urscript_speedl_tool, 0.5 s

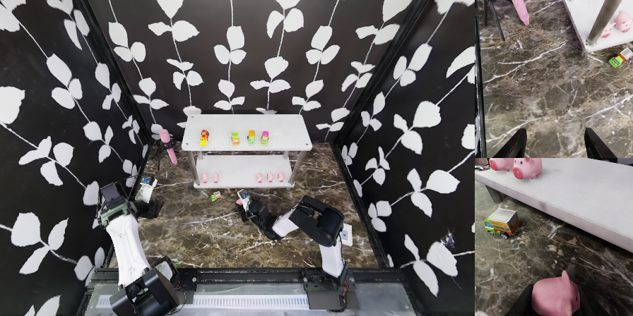R 28 882 430, -52 45 73, 81 -1 58, 44. L -319 727 355, 16 77 62, 97 0 -24, 57. Camera 906, 1 78 63, 100 -1 0

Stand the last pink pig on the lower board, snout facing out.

speedl(in_tool([-0.003, -0.059, -0.026, -1.01, 0.21, 0.45]), a=5) # right
rq_move(138) # right
speedl(in_tool([0.000, 0.000, 0.000, 0.00, 0.00, 0.00]), a=5) # left
rq_move(94) # left
